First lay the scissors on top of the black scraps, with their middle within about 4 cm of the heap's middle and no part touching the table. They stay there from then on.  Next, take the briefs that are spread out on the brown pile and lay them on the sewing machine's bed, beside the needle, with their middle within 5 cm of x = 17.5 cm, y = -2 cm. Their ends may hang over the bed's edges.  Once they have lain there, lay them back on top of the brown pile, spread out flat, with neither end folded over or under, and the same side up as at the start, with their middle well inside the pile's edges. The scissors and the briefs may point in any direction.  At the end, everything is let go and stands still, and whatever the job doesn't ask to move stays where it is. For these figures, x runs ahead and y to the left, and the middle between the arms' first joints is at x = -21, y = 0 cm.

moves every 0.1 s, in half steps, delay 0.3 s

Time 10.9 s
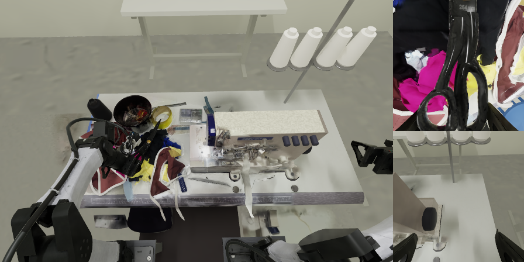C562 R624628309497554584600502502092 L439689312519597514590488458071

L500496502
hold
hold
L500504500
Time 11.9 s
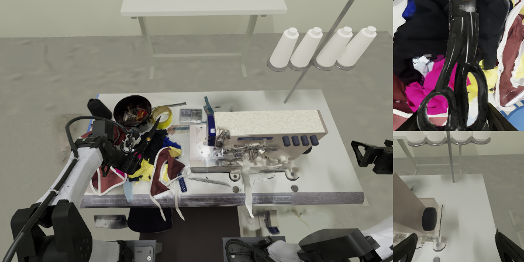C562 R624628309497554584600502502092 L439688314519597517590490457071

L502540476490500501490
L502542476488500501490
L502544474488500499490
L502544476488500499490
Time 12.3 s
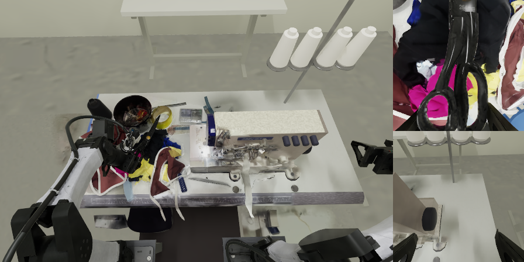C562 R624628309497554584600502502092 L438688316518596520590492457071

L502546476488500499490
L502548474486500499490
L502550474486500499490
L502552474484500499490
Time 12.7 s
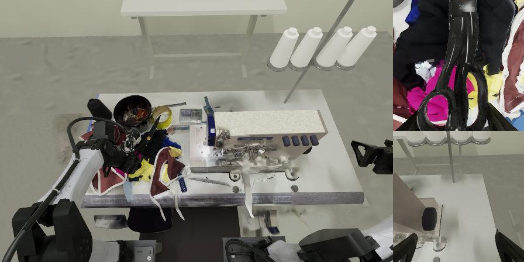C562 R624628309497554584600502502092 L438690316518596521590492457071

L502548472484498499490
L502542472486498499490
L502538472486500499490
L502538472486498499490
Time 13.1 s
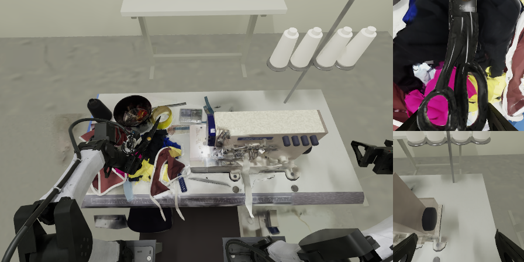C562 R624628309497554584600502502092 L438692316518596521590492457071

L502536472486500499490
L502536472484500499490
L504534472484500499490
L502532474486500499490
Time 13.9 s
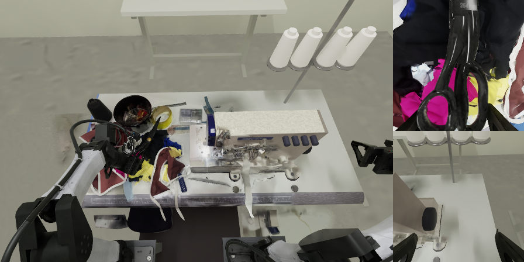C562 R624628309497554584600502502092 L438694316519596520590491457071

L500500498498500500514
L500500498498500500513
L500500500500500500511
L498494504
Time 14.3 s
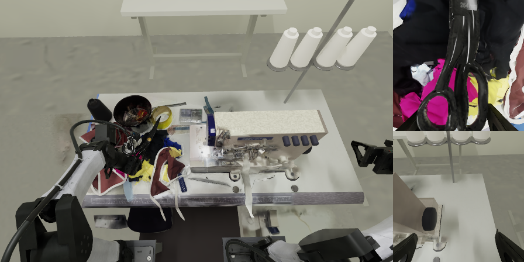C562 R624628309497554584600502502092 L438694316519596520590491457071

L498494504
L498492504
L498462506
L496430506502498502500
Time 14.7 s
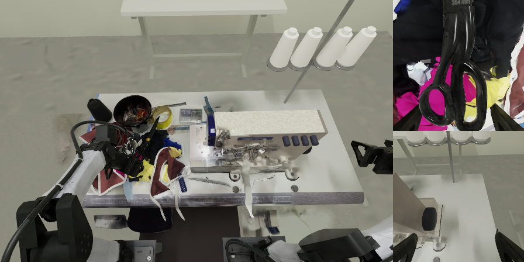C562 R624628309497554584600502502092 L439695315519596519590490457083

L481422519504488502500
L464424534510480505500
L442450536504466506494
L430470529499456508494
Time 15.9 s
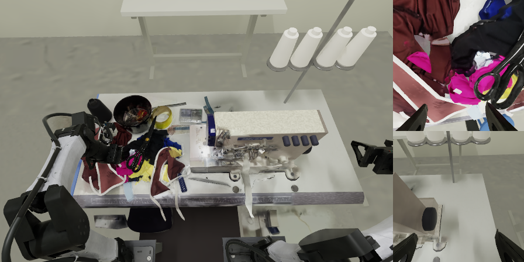C562 R624628309497554584600502502092 L421685318511599512599490496069

L431518517491448509500
L441520516491452509500
L449520513493458509500
L463508510497470508500
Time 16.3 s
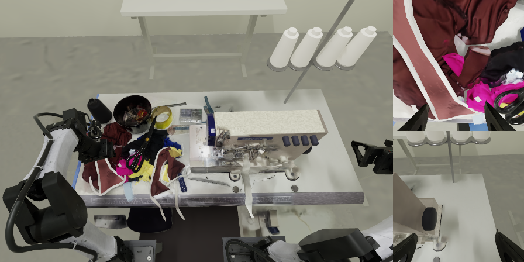C562 R624628309497554584600502502092 L410688320506600507597493525067

L465504510497474508500
L467502512499478508500
L465506512499478508500
L467508510497478508500
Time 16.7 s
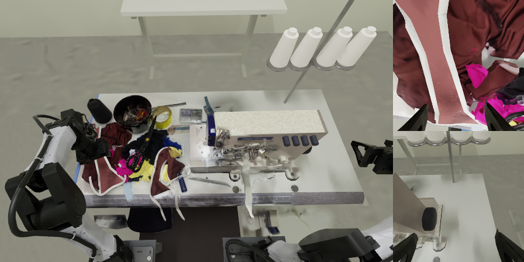C562 R624628309497554584600502502092 L406692320504600503592495539067

L467506512497480508500
L467506512499480508500
L468506508499480508500
L472502508499484508500
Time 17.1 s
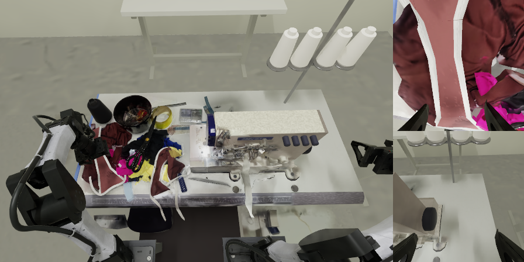C562 R624628309497554584600502502092 L404694321503600501589497546067

L477498510501488508500
L479494511503492508500
L481494509502492506500
L481494509502494506500
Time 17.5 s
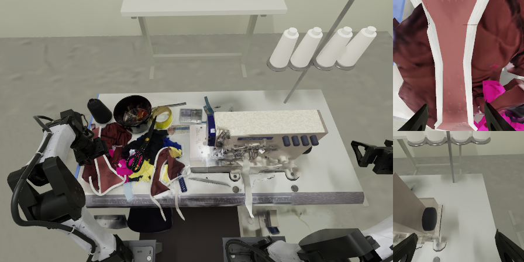C562 R624628309497554584600502502092 L402696321502600499586498551067

L481494509502494506500
L484496507500494506500
L490498503
L494500500
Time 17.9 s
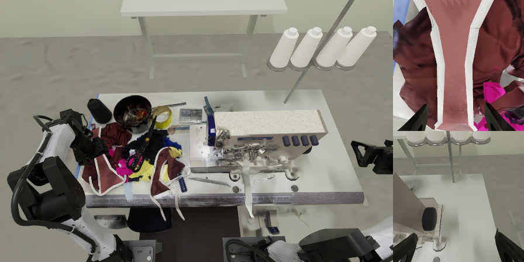C562 R624628309497554584600502502092 L401695322501600500585499552067

hold
hold
hold
hold
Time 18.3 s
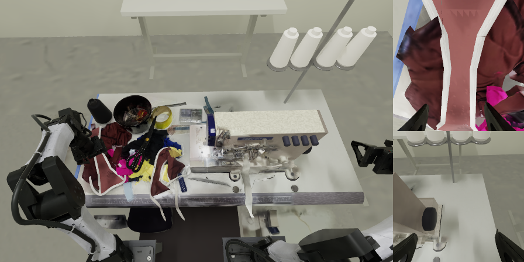C562 R624628309497554584600502502092 L400695322499600499584501554067

hold
L502506502502502500492
L504512504502504500492
L506516502
L508520497500506498500
L510526495498506498500
L511528491496506496500
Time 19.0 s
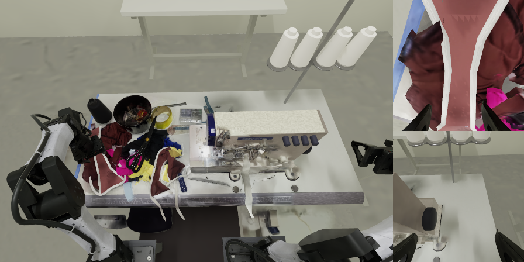C562 R624628309497554584600502502092 L399695323498600501584501554060

L511528489496506496500
L511526489496506496500
L511524489498506496500
L511524489498506496500
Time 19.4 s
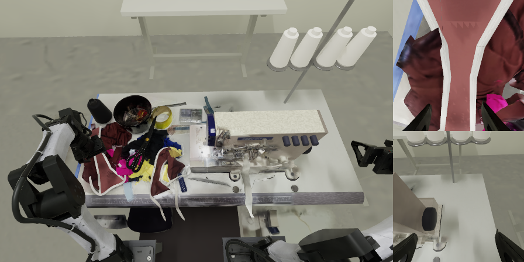C562 R624628309497554584600502502092 L399697324498600502584501554060

L513526487496506496500
L513526489496506496500
L513526489496506496500
L511526489498506496500
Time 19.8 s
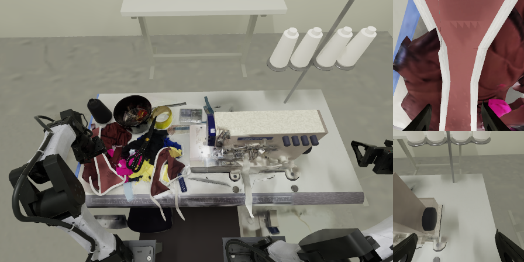C562 R624628309497554584600502502092 L399699324498600502584501554060

L513524489498506496500
L513526489496506496500
L513526489496506496500
L513528489496506496500
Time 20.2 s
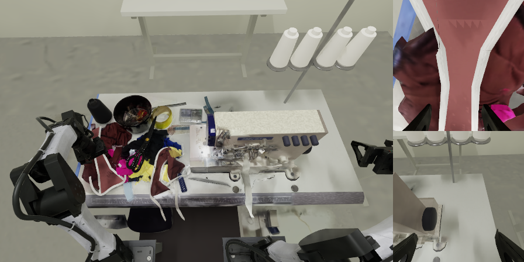C562 R624628309497554584600502502092 L399700324498600502584501554060

L500500500500500500500
hold
L500498500
hold
L504500498
L508500493
L508502493500500500479
L508502493500500500479
L507504491500502500490
L509506491
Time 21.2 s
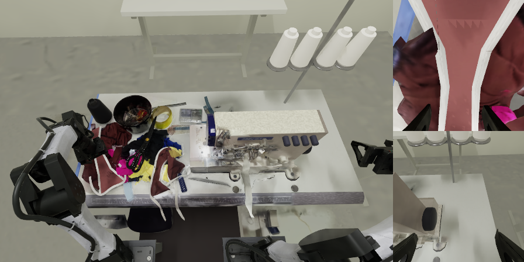C562 R624628309497554584600502502092 L399700324498600502584501554055

L509506491
L509504491
L507500491498502498480
L507500491498500498480
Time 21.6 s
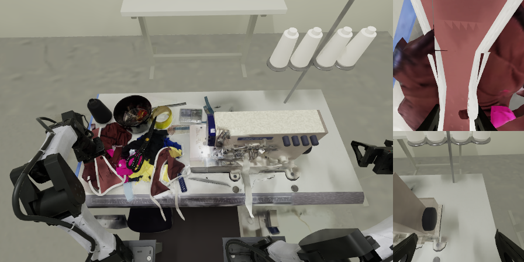C562 R624628309497554584600502502092 L399700324498600503584501554040

L505502492498500498486
L506502494498500498486
L504502496498500498486
hold
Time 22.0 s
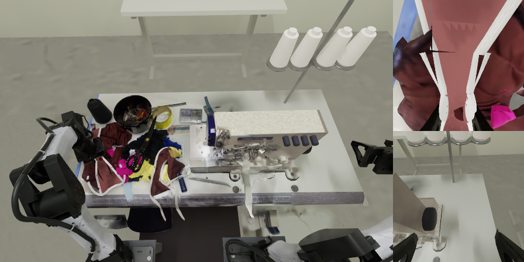C562 R624628309497554584600502502092 L399700324497600503584500554034

hold
hold
hold
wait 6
L500500500
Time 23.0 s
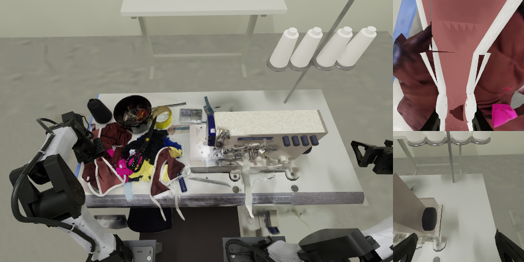C562 R624628309497554584600502502092 L399700323498600502584501554035

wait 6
L500466500
L502430498
L500398504
L490370527516500507490
L484348533523500511490
L486340531523500511490
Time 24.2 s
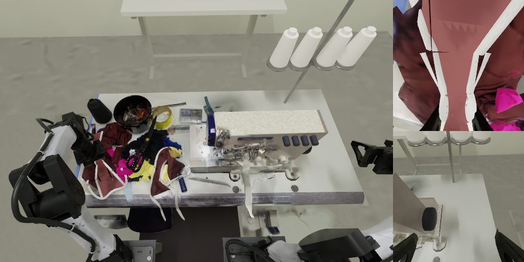C562 R624628309497554584600502502092 L401698318502600494584502554035

L488382529523500511490
L488428529521500509490
L491460521516500507490
L491466519514500505490
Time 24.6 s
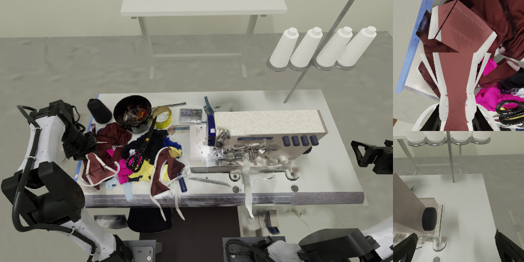C562 R624628309497554584600502502092 L401678319501600495584502554035

L491468519514500507490
L491468519514500507490
L493470514512500505490
L495472514510500505490
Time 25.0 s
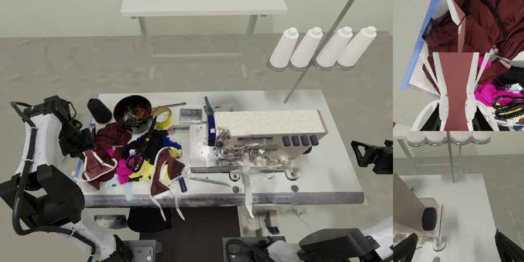C562 R624628309497554584600502502092 L401676320500600496584502554035

L497482510506500504490
L498494504
hold
hold
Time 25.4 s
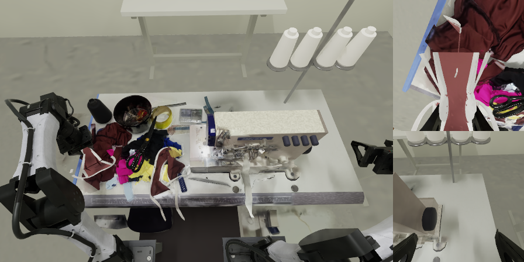C562 R624628309497554584600502502092 L400672321498600501584501554035

hold
hold
hold
hold
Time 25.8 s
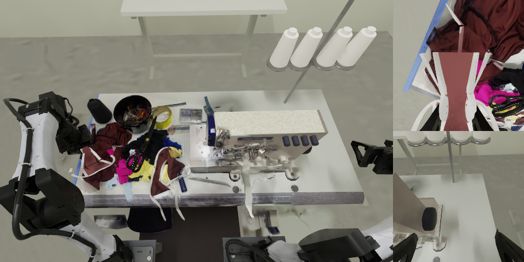C562 R624628309497554584600502502092 L400672321498600502584501554035

hold
hold
hold
hold
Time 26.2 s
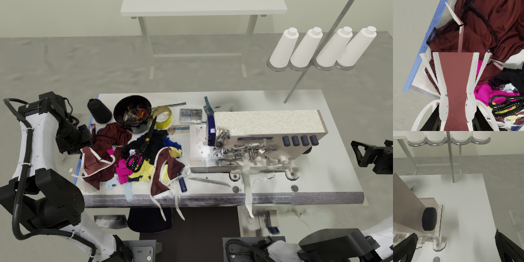C562 R624628309497554584600502502092 L400672321498600502584501554035

hold
hold
L516496499502516500490
L530490498504530500490
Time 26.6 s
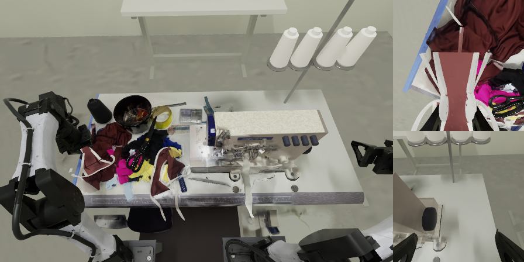C562 R624628309497554584600502502092 L400672321498600502584501554035

L544486495504544502490
L548482491506552502490
L545486489504552502490
L539490489502548500490
L534494492502542498490
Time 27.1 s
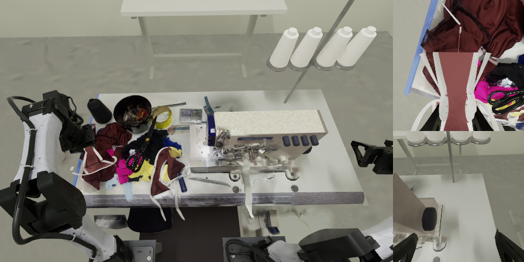C562 R624628309497554584600502502092 L405670322497600506591501541035

L524500492500530498490
L521500491500526498490
L524500492500524498490
L526498492500526498490
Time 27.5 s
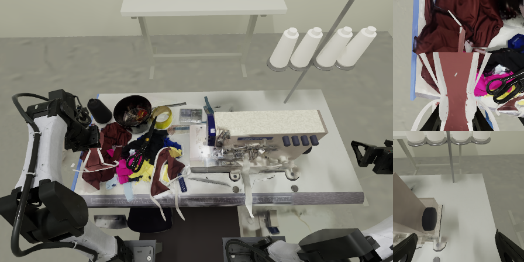C562 R624628309497554584600502502092 L409668322497600508597501523035

L526498492502526498490
L526498492502526496490
L521500491500522496490
L516502493498516496490
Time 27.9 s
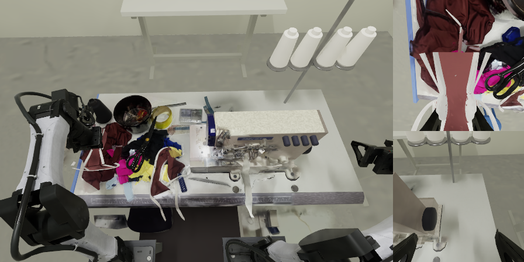C562 R624628309497554584600502502092 L412667322497600509599502514035

L511506491498510496490
L509506491498508496490
L509506491498508496490
L509506491498506496490
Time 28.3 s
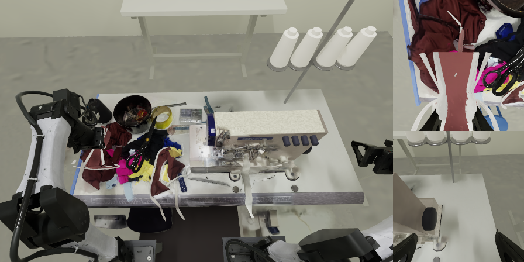C562 R624628309497554584600502502092 L413666322497599511600502508035

L508504493498506496490
L506502496
L504502498
L502500498
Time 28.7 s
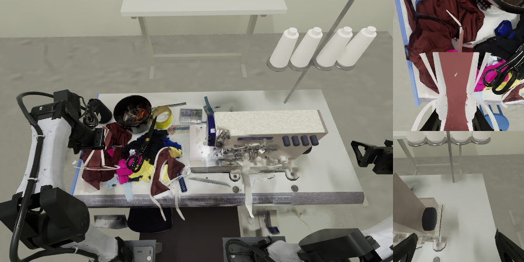C562 R624628309497554584600502502092 L414667321499599510600501505035

L502500498
hold
hold
L504504524486498501490
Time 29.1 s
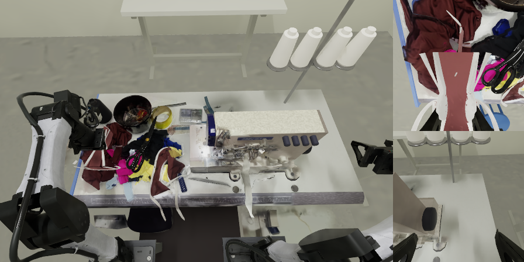C562 R624628309497554584600502502092 L414667321500599510600500504035

L505508550474498502490
L513514569476498504490
L516526563480494505490
L529518538488492507490
L538510528496492506490
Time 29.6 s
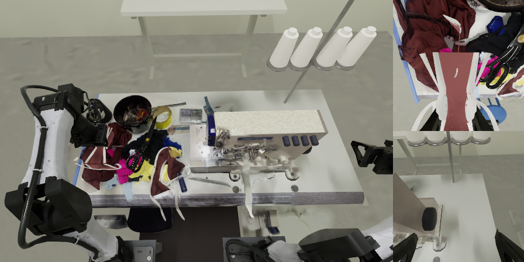C562 R624628309497554584600502502092 L418666326502600500600498501035

L545508517496492506490
L547510513496492506490
L543508509500490506490
L536506506502490506490
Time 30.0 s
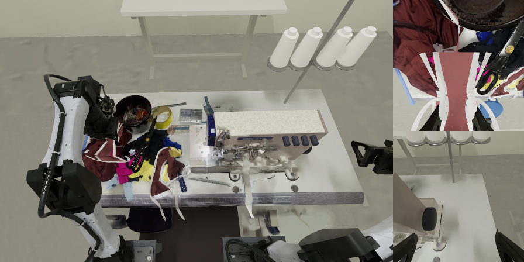C562 R624628309497554584600502502092 L424667330502600496600498500035

L524504498500490506490
L514494493506490506490
L505486492510490505490
L503484490510492505490
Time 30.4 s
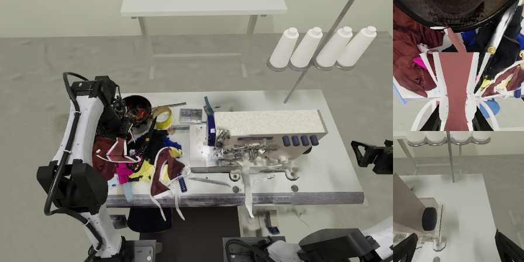C562 R624628309497554584600502502092 L434668330502600493600498500035

L501486492510492505490
L501492492508494505490
L501494492506494506490
L501492492506494506490
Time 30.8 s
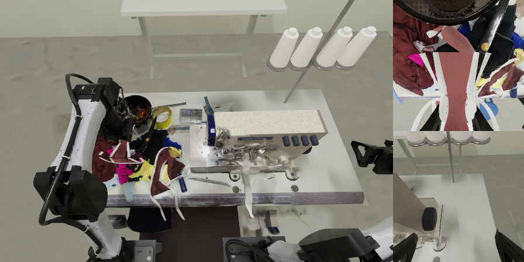C562 R624628309497554584600502502092 L436666328501600498600499502035

L500494496506494506490
L494496500504494504490
L492498505504494504490
L490502507502494504490
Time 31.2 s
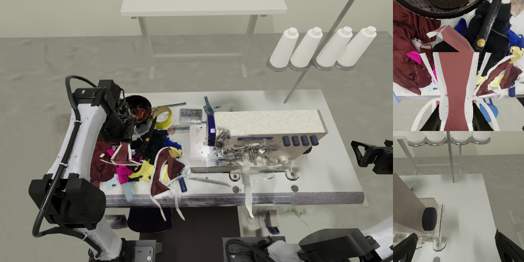C562 R624628309497554584600502502092 L438665325501600501600499502035

L490500507502494506490
L490500507502494506490
L490500505502494504490
L492500505
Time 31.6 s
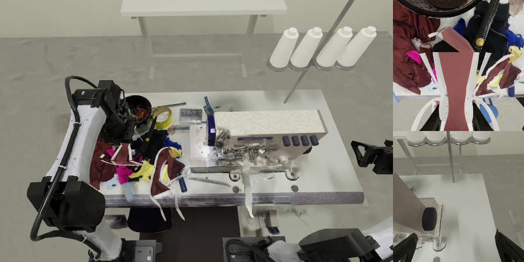C562 R624628309497554584600502502092 L438665325501600501600499502035

L494500500
hold
hold
hold
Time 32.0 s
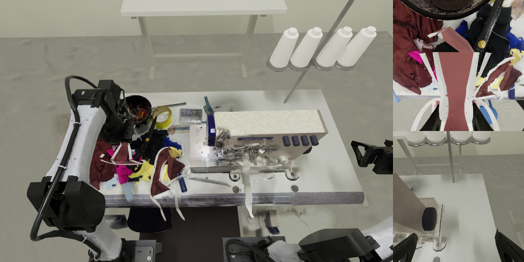C562 R624628309497554584600502502092 L437665326500600502600500504035

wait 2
L499506514496502500490
L498512526492502501490
L496516536492502501490
L498522528490502501490
